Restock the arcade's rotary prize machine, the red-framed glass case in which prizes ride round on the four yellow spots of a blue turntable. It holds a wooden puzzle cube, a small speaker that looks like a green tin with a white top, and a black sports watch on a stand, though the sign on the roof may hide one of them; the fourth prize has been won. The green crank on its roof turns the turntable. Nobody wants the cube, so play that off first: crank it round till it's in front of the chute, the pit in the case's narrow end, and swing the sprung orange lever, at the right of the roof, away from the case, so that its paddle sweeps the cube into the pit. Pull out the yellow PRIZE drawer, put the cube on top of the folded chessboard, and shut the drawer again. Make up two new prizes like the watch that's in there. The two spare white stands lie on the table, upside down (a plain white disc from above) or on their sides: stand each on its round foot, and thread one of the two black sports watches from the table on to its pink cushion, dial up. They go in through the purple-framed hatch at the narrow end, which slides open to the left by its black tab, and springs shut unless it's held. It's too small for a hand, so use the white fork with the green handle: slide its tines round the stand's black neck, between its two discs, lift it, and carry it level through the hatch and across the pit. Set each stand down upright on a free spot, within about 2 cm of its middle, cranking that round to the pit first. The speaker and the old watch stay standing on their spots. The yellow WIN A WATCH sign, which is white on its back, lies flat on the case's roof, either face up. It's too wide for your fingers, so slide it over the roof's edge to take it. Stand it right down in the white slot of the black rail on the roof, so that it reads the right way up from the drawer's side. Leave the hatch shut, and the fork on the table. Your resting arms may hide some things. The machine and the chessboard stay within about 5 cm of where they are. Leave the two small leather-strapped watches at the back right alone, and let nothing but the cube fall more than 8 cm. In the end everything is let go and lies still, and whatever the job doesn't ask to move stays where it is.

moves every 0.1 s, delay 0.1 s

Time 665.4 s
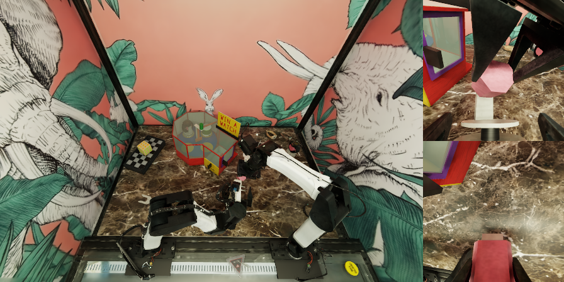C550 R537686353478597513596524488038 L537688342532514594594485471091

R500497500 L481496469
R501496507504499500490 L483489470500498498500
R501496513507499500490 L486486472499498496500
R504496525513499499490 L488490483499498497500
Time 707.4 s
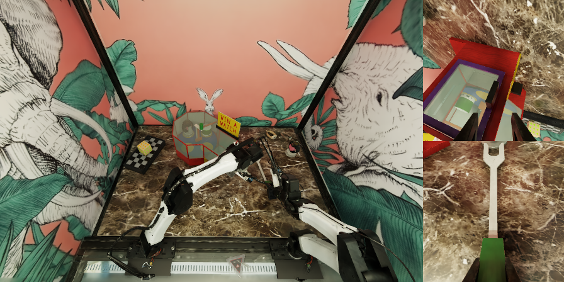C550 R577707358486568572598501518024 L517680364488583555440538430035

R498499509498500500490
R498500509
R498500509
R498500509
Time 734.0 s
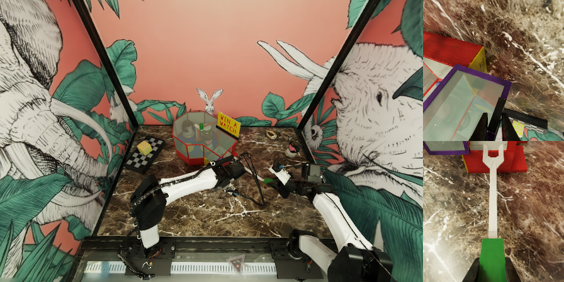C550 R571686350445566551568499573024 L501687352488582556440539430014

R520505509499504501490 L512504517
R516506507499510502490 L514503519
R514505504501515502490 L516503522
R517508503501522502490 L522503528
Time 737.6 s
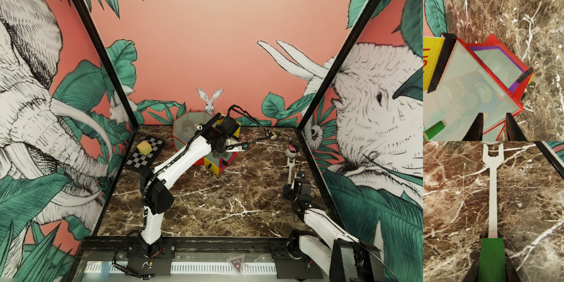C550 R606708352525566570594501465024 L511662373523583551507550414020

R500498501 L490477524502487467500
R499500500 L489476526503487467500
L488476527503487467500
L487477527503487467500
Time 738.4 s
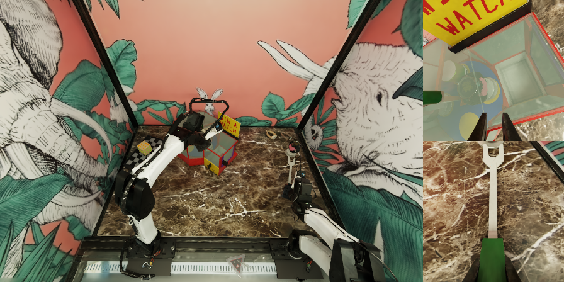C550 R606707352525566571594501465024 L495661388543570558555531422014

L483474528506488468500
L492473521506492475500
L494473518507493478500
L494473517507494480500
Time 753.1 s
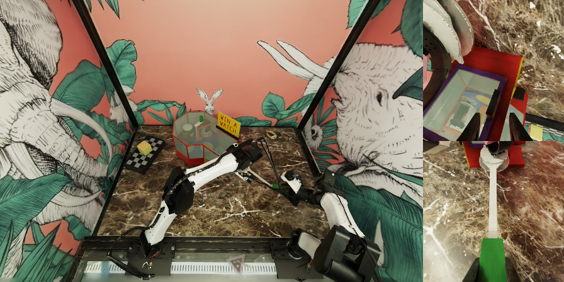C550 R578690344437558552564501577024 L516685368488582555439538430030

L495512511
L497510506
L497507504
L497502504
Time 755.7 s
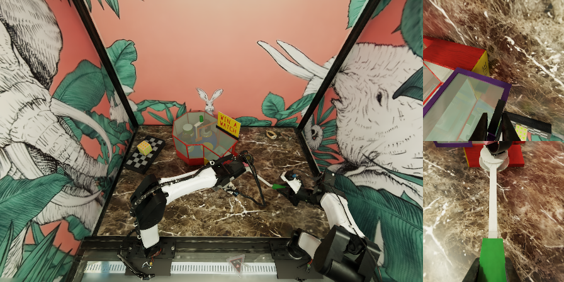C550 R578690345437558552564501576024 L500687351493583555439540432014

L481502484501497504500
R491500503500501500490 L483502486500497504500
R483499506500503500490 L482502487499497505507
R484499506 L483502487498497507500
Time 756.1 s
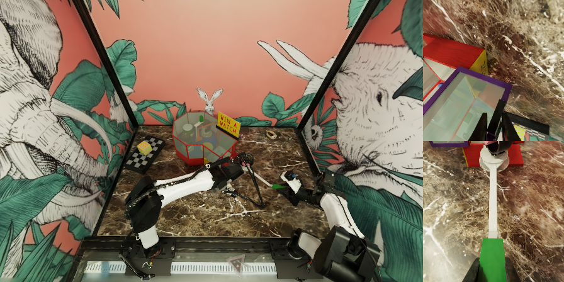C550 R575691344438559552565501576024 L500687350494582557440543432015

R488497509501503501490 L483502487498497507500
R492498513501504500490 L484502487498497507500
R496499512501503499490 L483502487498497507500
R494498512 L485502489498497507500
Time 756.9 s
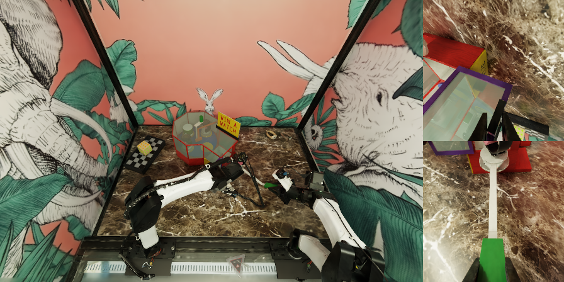C550 R568690347437558551565505576024 L500687350494582557441543432015

R494498510502500498490 L491502497498498507500
R495499510 L493502497498498507500
R499498510503500498490 L493502497498498507500
R502498510504501498490 L493502497499498507500
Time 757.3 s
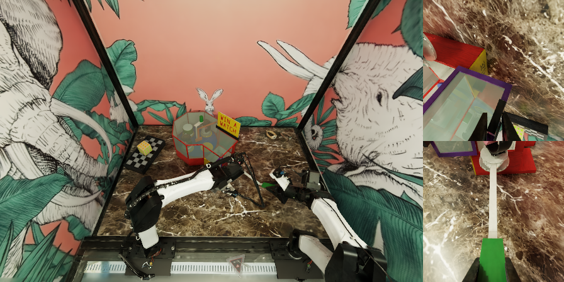C550 R565691347436559549564506576024 L500687350493582557441543431015

R503497510504501498490 L493502497499499506500
R503497509504501498490 L493502497499499506500
R503497509504501498490 L493502497499499506500
R503497509504501498490 L493502497499499506500
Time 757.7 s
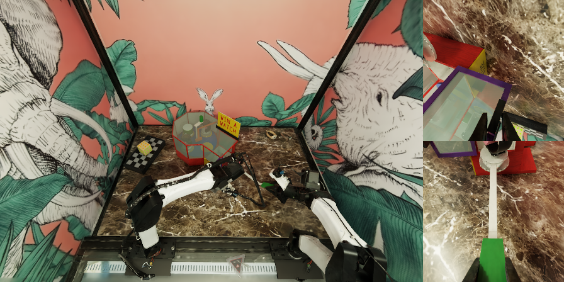C550 R565691347436559550565506576024 L500687350493582556441542431015

R502497508504501498490 L493502497499499506500
R502497506503500498490 L492502498499499505500
R501498504 L493502498499500504500
R500499502 L493502497499500503500
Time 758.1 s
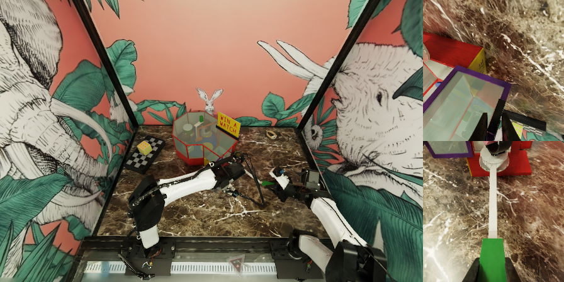C550 R566691349437558552565503576024 L500687350491582556441541431014

R500498501 L493502497499500503500
R500497501 L494502497499500503500
R500497501 L494502497499500503500
R500497501 L494502497499500503500
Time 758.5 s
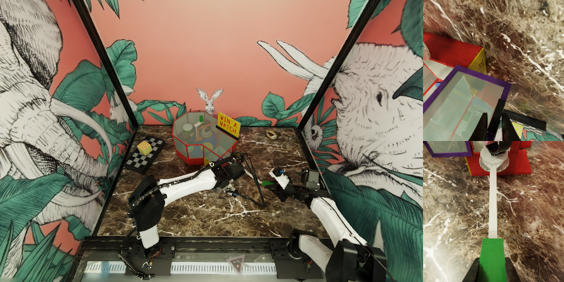C550 R566691349437559552565503576024 L499687350490582556441541431014

R500497501 L494502497
R500497501 L494502497
R500498501 L495502498
L495502498
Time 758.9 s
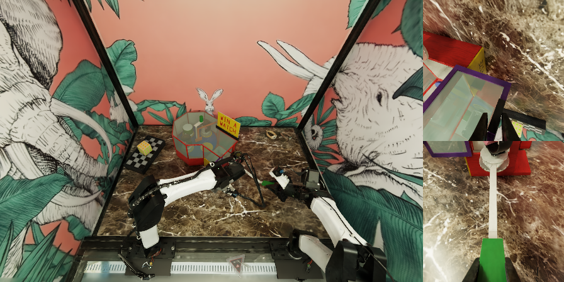C550 R566690349438558552565502576024 L499687350490582556440540431014

L495502498
L495502498
L495502498
L495502498
L495502498
L495502498
R497499500 L495502498
R495499502500501500490 L495502498
R493499502 L495502498
R494499504 L495502498
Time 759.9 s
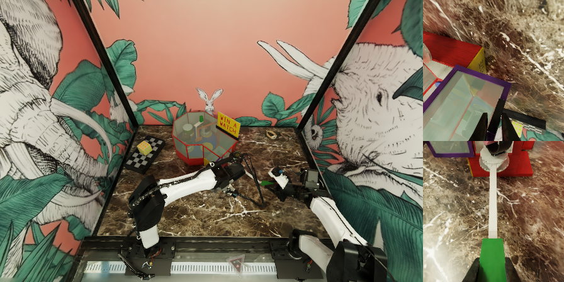C550 R564690349437559550563502577024 L499687350490582556440540431014

R495498506501503500490 L495502498
R494498507501504500490 L495502498
R494499508501504500490 L495502498
R494499510502504500490 L495502498
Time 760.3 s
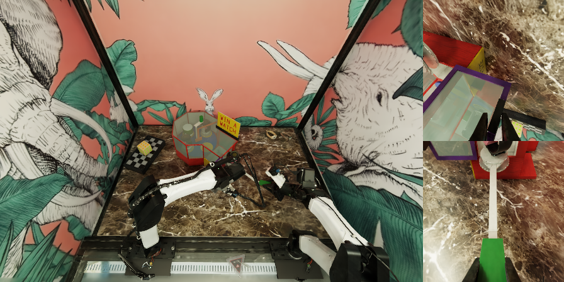C550 R561690350436559550563503577024 L499687350490582556440540431014

R495498512502504500490 L495502498
R495499513502504500490 L495502498
R493500515501504500490 L495502498
R491499517502504500490 L495502498
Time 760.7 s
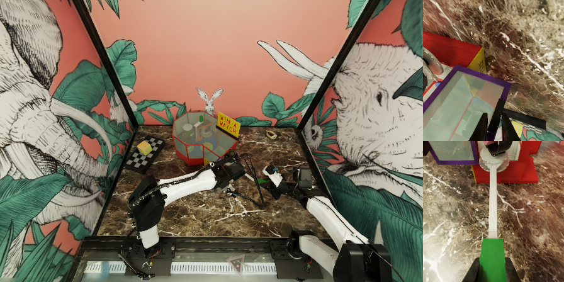C550 R557690351436559549563503578024 L499687350490582556440540431014

R490496520502504500490 L495502498
R489494523503505500490 L495502498
R488492523504504500490 L495502498
R487493523504504501490 L495502498
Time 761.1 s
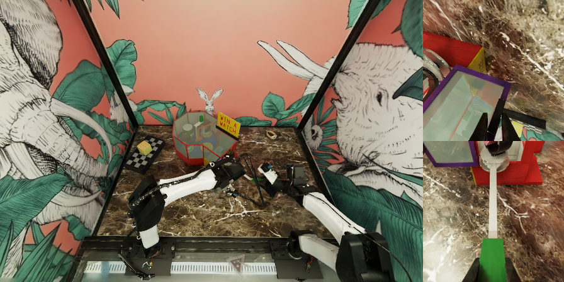C550 R553691355437560549563504577024 L499687350490582556440540431014

R487493522504504501490 L496502498
R487493523504504501490 L496502498
R488492523505504501490 L496502498
R490491522505504501490 L496502498
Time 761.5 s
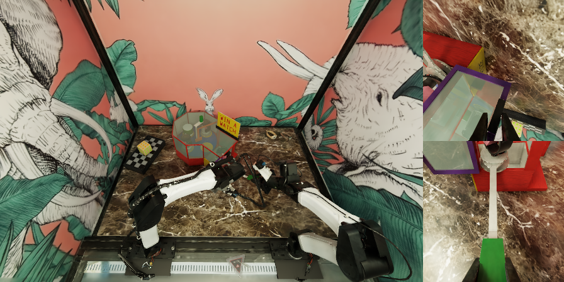C550 R547691358436560547563505578024 L499687350490582556440540431014

R493491521506504500490 L496502498
R495492520506504500490 L496502498
R497492519506504500490 L496502498
R497493519505504500490 L496502498
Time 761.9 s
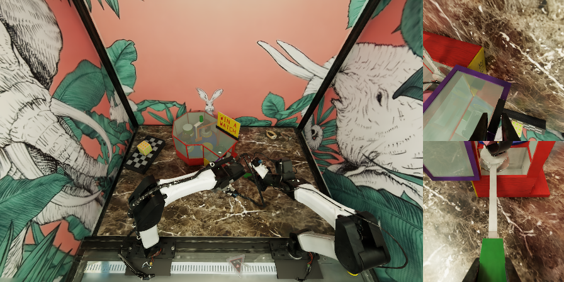C550 R545691360436560547562505578024 L499687350490582556440540431014

R497494518505504500490 L496502498
R496495518505504500490 L496502498
R498495517505504500490 L496502498
R500494515505504500490 L496502498
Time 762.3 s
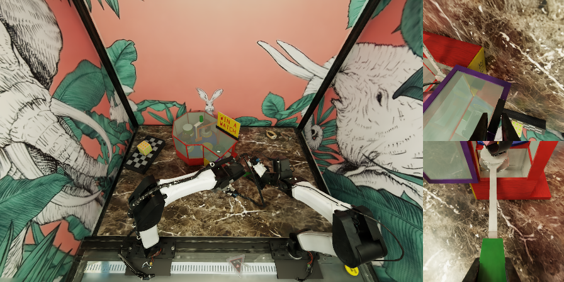C550 R543692362436561547562506578024 L499687350490582556440540431014

R502493514505504501490 L496502498
R502492513506504501490 L496502498
R502492513506504501490 L496502498
R502492512505503500490 L496502498
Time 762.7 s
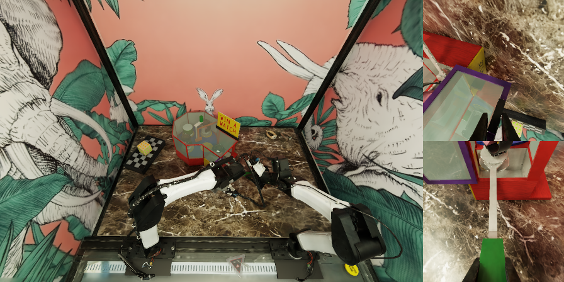C550 R543692363436560548563505578024 L499687350490582556440540431014

R502494510504503500490 L496502498
R502496508503502500490 L496502498
R502498505 L496502498
R501499503 L496502498
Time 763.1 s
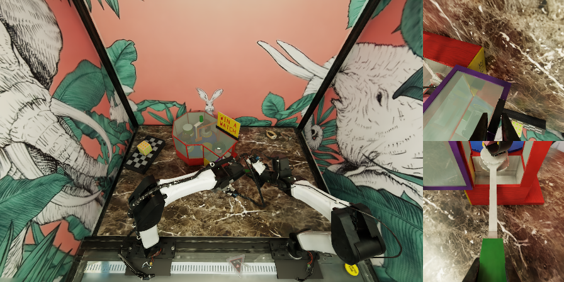C550 R543690366437558551564503577024 L499687350490582556440540431014

L496502498
L496502498
L496502498
L496502498
R498499502 L496502498
R496499504500501500490 L496502498
R495498505 L496502498
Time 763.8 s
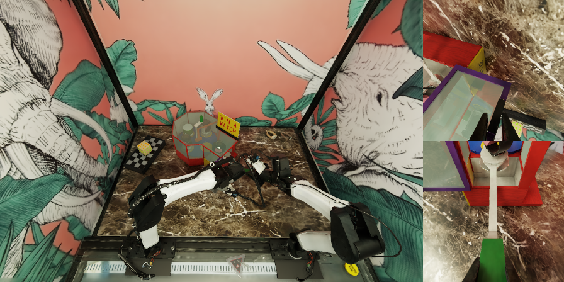C550 R543690367437558552565502576024 L499687350490582556440540431014

R494498506 L496502498
R492497506 L496502498
R492497506499500500490 L496502498
R494497504 L496502498
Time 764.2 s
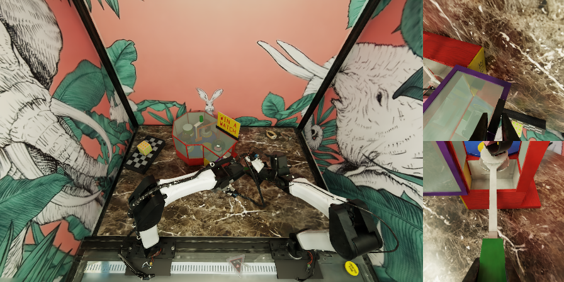C550 R542689369438559552565503576024 L499687350490582556440540431014

R494498503 L496502498
R493499502 L496502498
R494501501 L496502498
R496501500 L496502498
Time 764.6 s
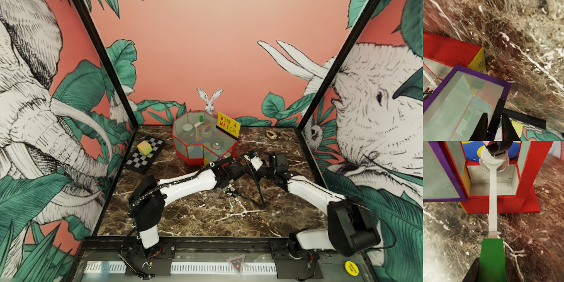C550 R540689370438558552565503576024 L499687350490582556440540431014

R498501499 L496502498
R499501498 L496502498
R499501498 L496502498
R499501498 L496502498
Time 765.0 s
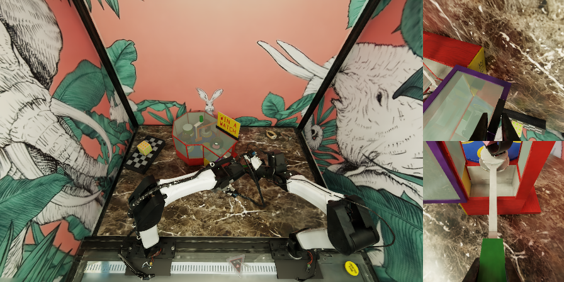C550 R540689370438559552566503575024 L499687350490582556440540431014

R499501498 L496502498
L496502498
L496502498
L496502498
L496502498
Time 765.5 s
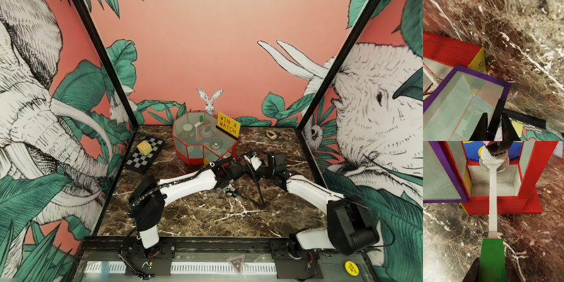C550 R540689370438559552565503576024 L499687350490582556440540431014

L496502498
L496502498
L496502498
L496502498
R496500504500500499490 L496502498
R492500508498501498490 L496502498
R488499511498501497490 L496502498
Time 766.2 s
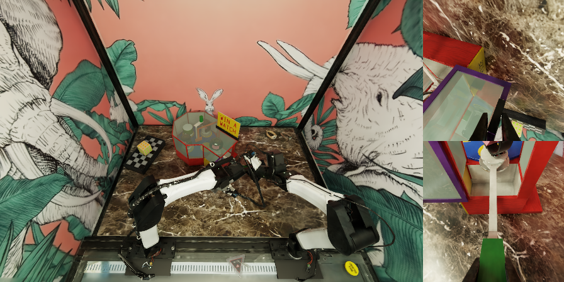C550 R538688371438560551565503576024 L499687350490582556440540431014

R487501512497501497490 L496502498
R489502511497501497490 L496502498
R489504511496501497490 L496502498
R490504511496501497490 L496502498
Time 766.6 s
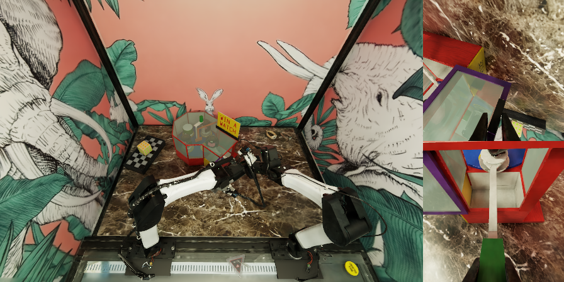C550 R533687375439562550565503576024 L499687350490582556440540431014

R490503510497501497490 L496502498
R493503507498501497490 L496502498
R495504506498501497490 L496502498
R496505505498501497490 L496502498
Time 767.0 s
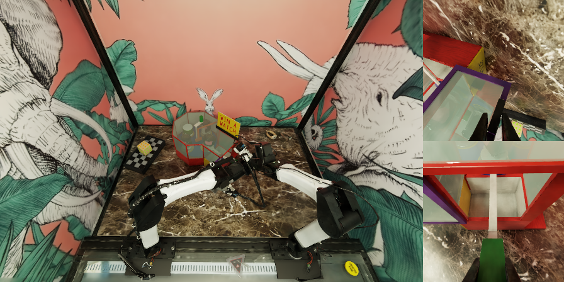C550 R530687378440564549565502576024 L499687350490582556440540431014

R495505506497501497490 L496502498
R497505504498501498490 L496502498
R498507503498500498490 L496502498
R499509502498500498490 L496502498
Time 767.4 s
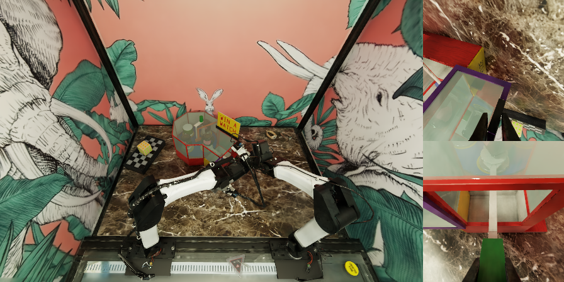C550 R528687379442565548565502576024 L499687350490582556440540431014

R499508502498500498490 L496502498
R499507501 L496502498
R501507500 L496502498
R501507499 L496502498
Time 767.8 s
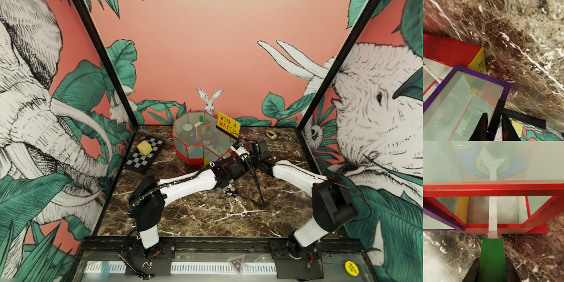C550 R528688380442566548565502576024 L499687350490582556440540431014

R501507499 L496502498
R502507499 L496502498
R502507499 L496502498
R502507499 L496502498
R502506499 L496502498
R502506498 L496502498
R502505498 L496502498
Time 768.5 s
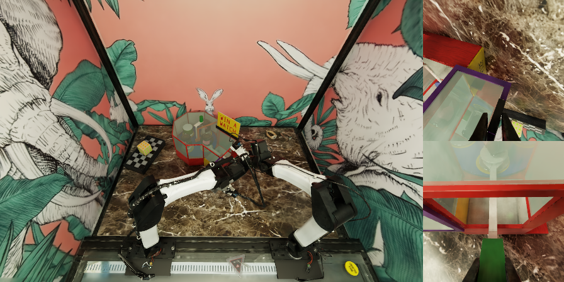C550 R527688380442566548565503576024 L499687350490582556440540431014

R502504498 L496502498
R502504498 L496502498
R502504498 L496502498
R502504498 L496502498
R501504498 L496502498
R501503498 L496502498
R501503498 L496502498
R501503498 L496502498
R501502498 L496502498
R501502498 L496502498
R501502498 L496502498
R501502499 L496502498
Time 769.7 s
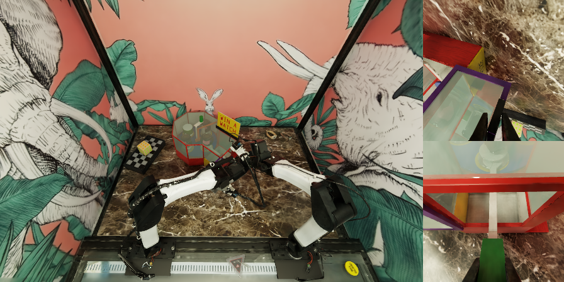C550 R528689380443567547565503576024 L499687350490582556440540431014

L496502498
L496502498
L496502498
R501501498 L496502498
R501500497499500499490 L496502498
R505500494 L496502498
R510500490 L496502498
R514500487 L496502498
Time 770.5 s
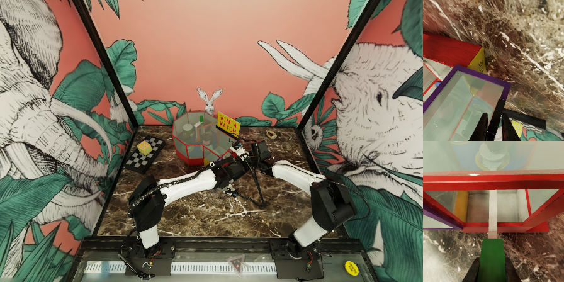C550 R528689380442567547565502576024 L499687350490582556440540431014

R516500483 L496502498
R516500483 L496502498
R516499482 L496502498
R516499482 L496502498
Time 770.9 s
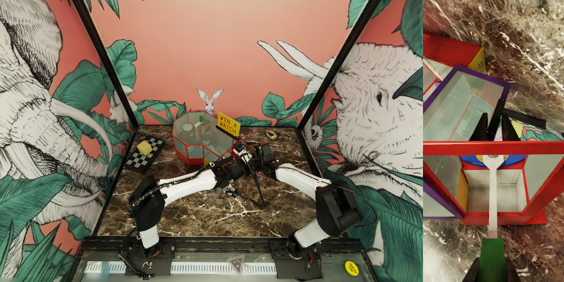C550 R532689376443567548565501576024 L499687350490582556440540431014

R516499482497499500490 L496502498
R515499481497498500490 L496502498
R514500481497498500490 L496502498
R516500478497497500490 L496502498
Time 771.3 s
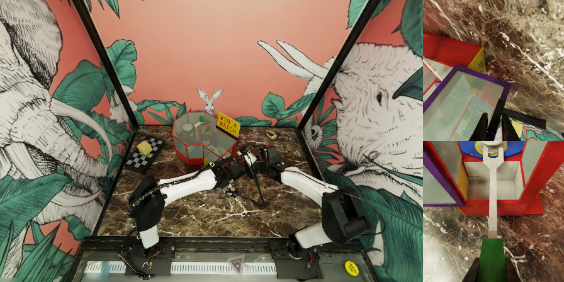C550 R537689373443567548565501576024 L499687350490582556440540431014

R517499475497497501490 L496502498
R521498471497497501490 L496502498
R523496469498497502490 L496502498
R524493468499497502490 L496502498
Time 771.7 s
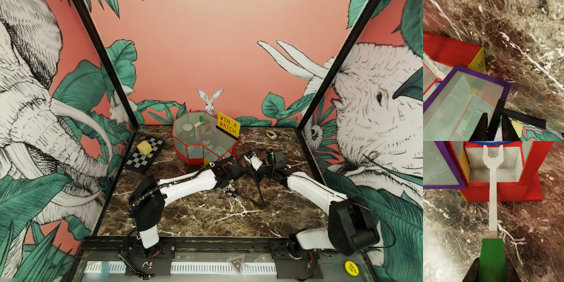C550 R546691364444569546566503575024 L499687350490582556440540431014

R523491468500496503490 L496502498
R523490466500495503490 L496502498
R523492464499494504490 L496502498
R524493463499493503490 L496502498
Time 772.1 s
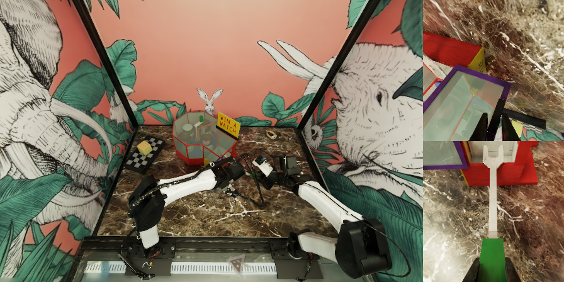C550 R555689357444568547566502575024 L499687350490582556440540431014

R523494462499493503490 L496502498
R524492469502493503490 L496502498
R525491475504494503490 L496502498
R525496492505495502490 L496502498
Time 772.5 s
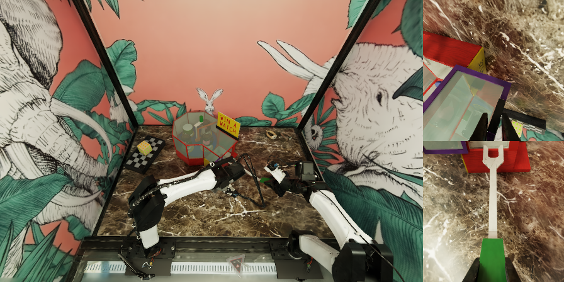C550 R569687351446567550567499574024 L499687350490582556440540431014

R523501504506496502490 L496502498
R513501508505496502490 L496502498
R503512504505495502490 L501502504
R496521500506495503490 L506502511498501502500
